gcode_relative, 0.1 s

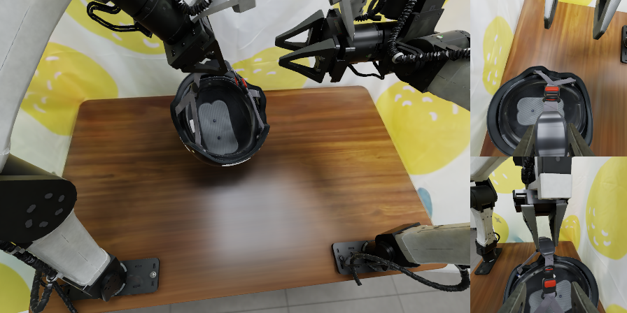R 324 -60 338, 3 99 -10, 100 -3 -1, 44. L 323 50 320, 12 -61 -79, -98 -21 2, 32. Camera 19 55 580, 43 -7 -90, -8 -100 4

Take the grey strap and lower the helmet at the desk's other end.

T1 G91 G1 X-0.2 Y-0.1 Z0.4 A0.0 B0.0 C0.0 S43.8
T2 G91 G1 X0.3 Y0.3 Z-0.8 A0.2 B0.2 C0.0 S0.0
